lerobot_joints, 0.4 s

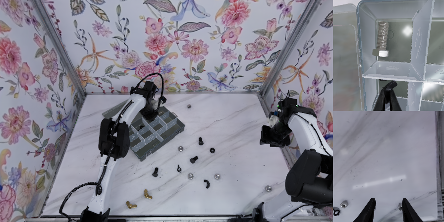R joints -18 93 78 -67 -2 -3, 303 -396 138, 13 0 -99, -26 -97 -3, 41. L joints -19 145 133 -63 0 31, 522 131 53, 25 -7 -96, -74 -65 -15, 9. Camera -124 40 870, 64 0 -76, -1 -100 -1
{"right_j1.pos": -17.8, "right_j2.pos": 93.3, "right_j3.pos": 78.1, "right_j4.pos": -67.2, "right_j5.pos": -1.7, "right_j6.pos": -3.2, "right_grip.pos": 43, "left_j1.pos": -18.6, "left_j2.pos": 144.8, "left_j3.pos": 132.9, "left_j4.pos": -63.3, "left_j5.pos": 0.2, "left_j6.pos": 31.1, "left_grip.pos": 10}

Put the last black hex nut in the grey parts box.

{"right_j1.pos": -17.8, "right_j2.pos": 93.3, "right_j3.pos": 78.1, "right_j4.pos": -67.2, "right_j5.pos": -1.7, "right_j6.pos": -3.2, "right_grip.pos": 42, "left_j1.pos": -18.6, "left_j2.pos": 145.1, "left_j3.pos": 133.2, "left_j4.pos": -63.7, "left_j5.pos": 0.2, "left_j6.pos": 31.1, "left_grip.pos": 31}
